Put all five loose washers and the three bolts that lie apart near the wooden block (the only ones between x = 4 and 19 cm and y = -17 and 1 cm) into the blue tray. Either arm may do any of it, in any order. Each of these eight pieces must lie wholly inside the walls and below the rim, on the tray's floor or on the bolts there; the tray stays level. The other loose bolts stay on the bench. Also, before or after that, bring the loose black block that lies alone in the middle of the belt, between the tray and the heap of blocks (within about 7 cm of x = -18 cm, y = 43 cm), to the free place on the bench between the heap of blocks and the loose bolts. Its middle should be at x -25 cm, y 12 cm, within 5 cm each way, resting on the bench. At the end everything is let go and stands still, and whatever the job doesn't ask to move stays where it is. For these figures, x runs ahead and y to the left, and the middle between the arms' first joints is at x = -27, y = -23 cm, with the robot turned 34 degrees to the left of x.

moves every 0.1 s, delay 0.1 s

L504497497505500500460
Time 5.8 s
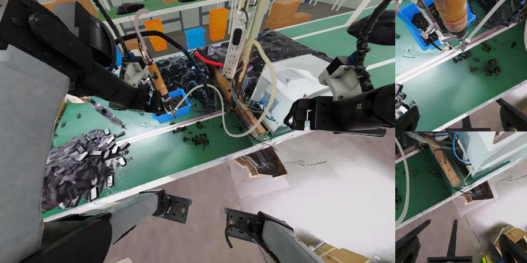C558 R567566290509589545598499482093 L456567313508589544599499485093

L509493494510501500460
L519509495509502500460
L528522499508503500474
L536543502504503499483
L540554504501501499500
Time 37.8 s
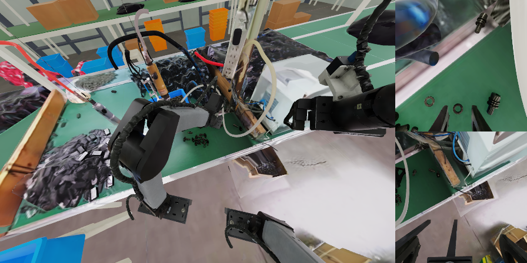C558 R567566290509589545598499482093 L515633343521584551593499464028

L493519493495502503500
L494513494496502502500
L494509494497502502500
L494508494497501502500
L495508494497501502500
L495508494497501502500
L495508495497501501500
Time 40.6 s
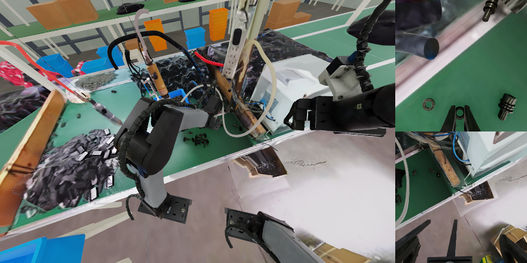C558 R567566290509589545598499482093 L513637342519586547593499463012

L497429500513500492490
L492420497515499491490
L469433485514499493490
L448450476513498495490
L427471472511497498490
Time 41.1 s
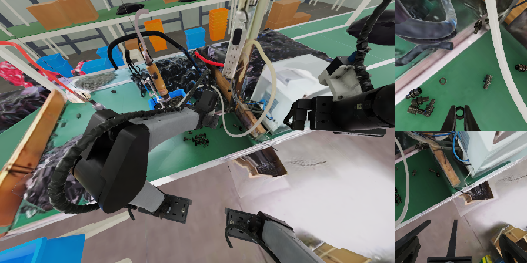C558 R567566290509589545598499482093 L504620334523581554593497464012

L421481473511497498490
L422482477513499498490
L424481480514501497490
L429473487516503497490
L434469491517505498490
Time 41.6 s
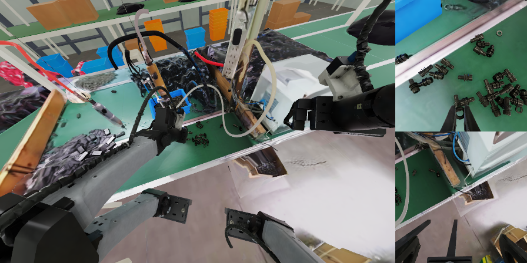C558 R567566290509589545598499482093 L466620319518579559597497475012

L437471499515507498490
L437476503511509499490
L444477519509511499490
L450470536510512500490
L464463556512514503490
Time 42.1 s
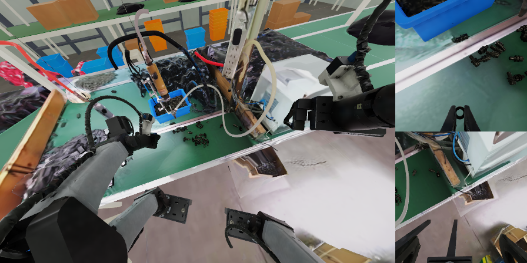C558 R567566290509589545598499482093 L436619320522577560597490477012

L474462566512513505490
L489464576509517506490
L499465583507521507490
L512469585505528506490
L518473580505531504490
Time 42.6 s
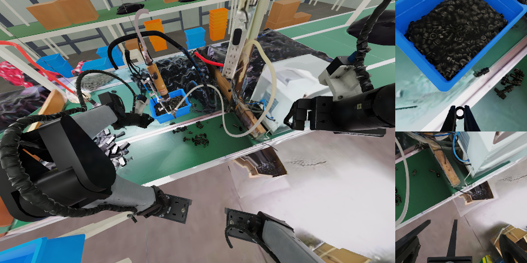C558 R567566290509589545598499482093 L432613347531577556591494458012

L521485568504532502490
L524495558503532502490
L525509543502529501490
L524517534502525501490
L520519523503518500490
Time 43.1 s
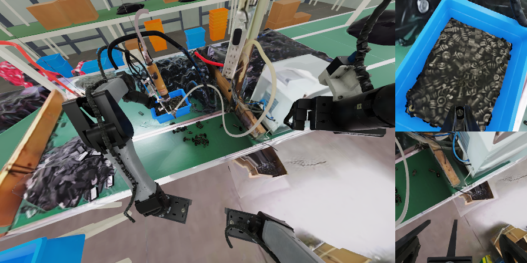C558 R567566290509589545598499482093 L439619370547579540570494429012

L515517520506513501490
L512508514507508500490
L509501514508505500490
L506493514508503500490
L505493513508503500490
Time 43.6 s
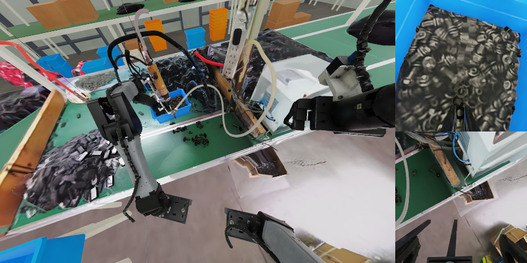C558 R567566290509589545598499482093 L442627372550580534563492423012

L504493512507502500490
L504493512507502500490
L504493511506502499490
L504492511506502499490
L504493510506502499490
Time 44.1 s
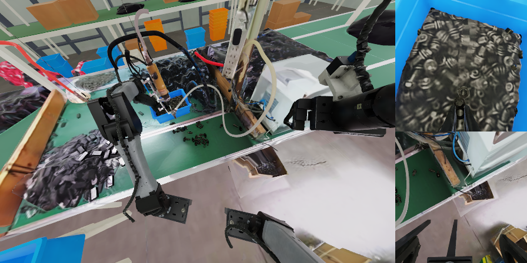C558 R567566290509589545598499482093 L443627373551579535563494422012

L502493508505501500490
L501493506504501500490
L499494504
L499495502
L499496502
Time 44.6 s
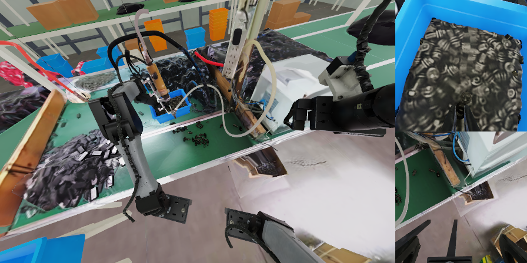C558 R567566290509589545598499482093 L444626375552577537561497421012

L499498500
L499498500
L499498500
L499498500
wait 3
L499497499500499501518
L499494500501499501518
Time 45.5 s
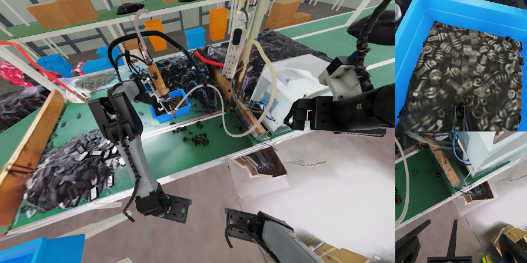C558 R567566290509589545598499482093 L444626375552577537561497421020

L498474498503499501515
L495454497506499502500
L490439491508495502500
L485427487510491502500
L478432473511483501500
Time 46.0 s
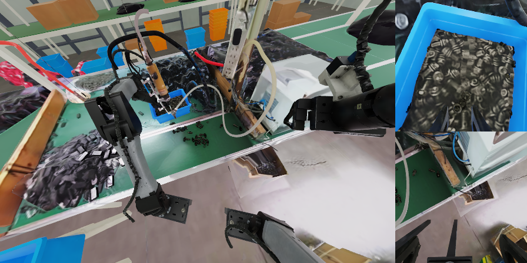C558 R567566290509589545598499482093 L443615374550576542562502422028

L473447463510476499500
L472473449507470497500
L471486446507466497500
L474498437506462496500
L475503433505459496500
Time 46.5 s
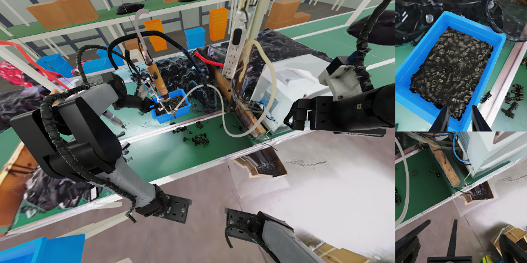C558 R567566290509589545598499482093 L436605350538572559584500446028

L485505433505460497500
L493505437504461498500
L507505450504464499500
L516506460503467500500
L525506476502470501500
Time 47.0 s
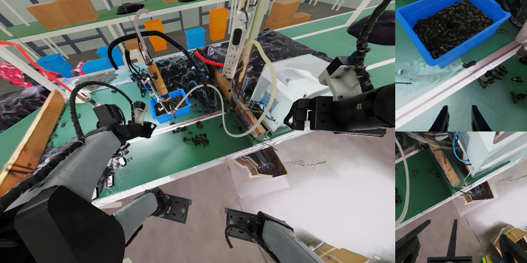C558 R567566290509589545598499482093 L441609322514570570598497483028

L525508485501471501500
L523510494499470501500
L520513498498469501500
L523512504498468502500
L525511508498466502500
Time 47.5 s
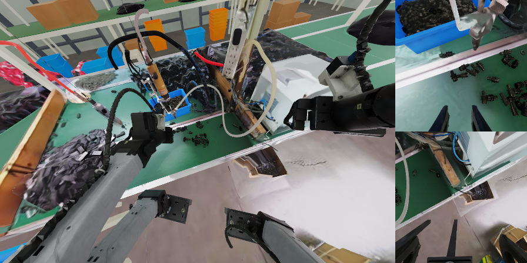C558 R567566290509589545598499482093 L461614318502574567600497501028

L532506516499464502500
L536498523500462502500
L538498529499462500500
L537503530496462499500
L535509530493463498500
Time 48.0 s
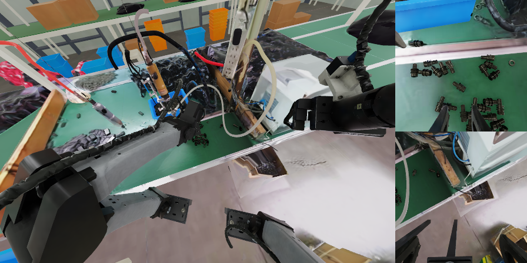C558 R567566290509589545598499482093 L485619328485582555596498529028

L535512530490465497500
L532515526488468497500
L529518523487470497500
L521519514488474498500
L515520507489478499500
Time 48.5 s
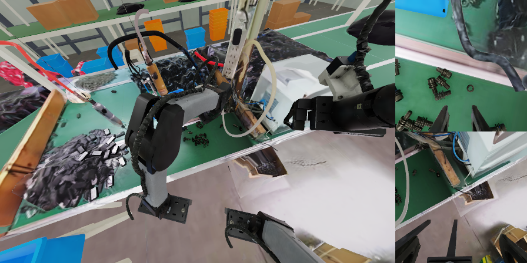C558 R567566290509589545598499482093 L504625346478590537580495560028

L505518499491483501500
L500515497493486503500
L495510493496491504500
L492506493498494505500
L491503492498496506500
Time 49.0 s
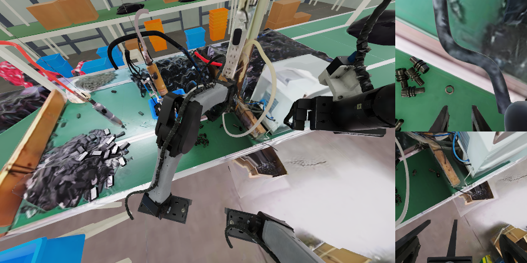C558 R567566290509589545598499482093 L509630348477593527570496571028

L491502494499497506500
L492502495499498505500
L492502496500498505500
L493502497500498505500
L493502498500499505500
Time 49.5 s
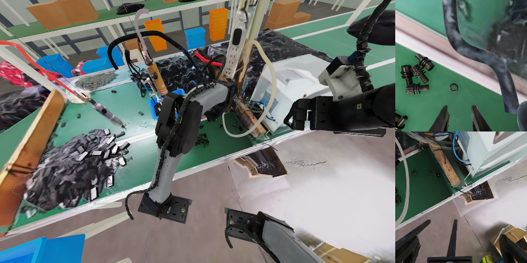C558 R567566290509589545598499482093 L508630347475593526569498572028

L494502499500499504500
L495502500
L497500501
hold
hold
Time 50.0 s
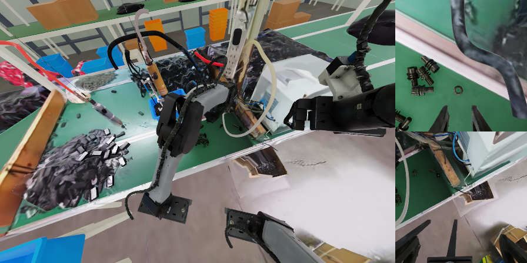C558 R567566290509589545598499482093 L507630346472592526569501573028

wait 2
L499494507504500497500
L499488515508500495500
L497497514507501495500
L495502514506500496500
L495508512504501497500
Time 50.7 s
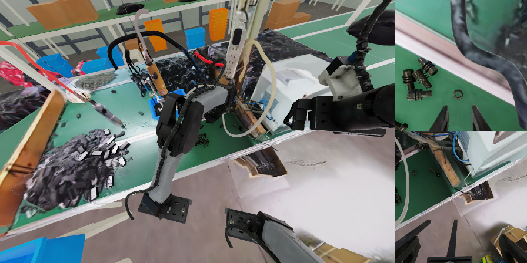C558 R567566290509589545598499482093 L505634347472592526568500573028

L500511512504501497500
L499511505501502499500
L496511498498501501500
L495509497497501502500
L496507498497501502500
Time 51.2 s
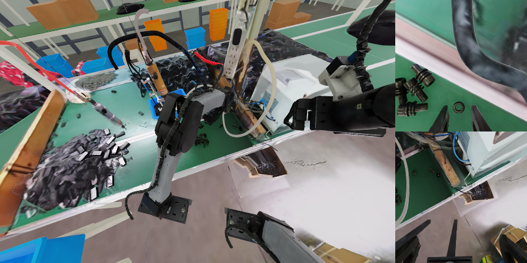C558 R567566290509589545598499482093 L504637348472592527568499573028

L497504499
L497503500
L497503500
L497503500
L497503500
L498503500
L498503500
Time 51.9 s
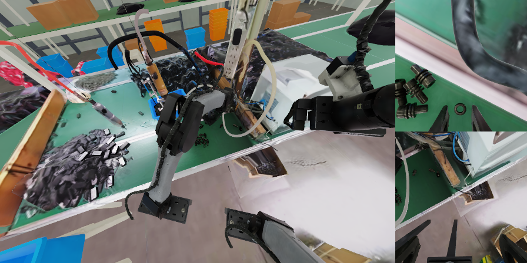C558 R567566290509589545598499482093 L504638348472592527569500573028

L498503500
L498503500
L498503500
L498503500
L499503499
L499503499
L499503499
L499503499
L499503499500500500472
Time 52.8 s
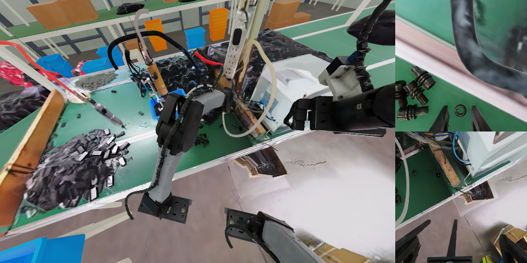C558 R567566290509589545598499482093 L504638348472592527569500573020

L499503499500500500472
L500503498499500499488
L501502498499500499489
L501503497499500499489
L501503497499500499489
L501498498500500499490
L502494499501500498490
L504468503507500494490
L506442506512500491490
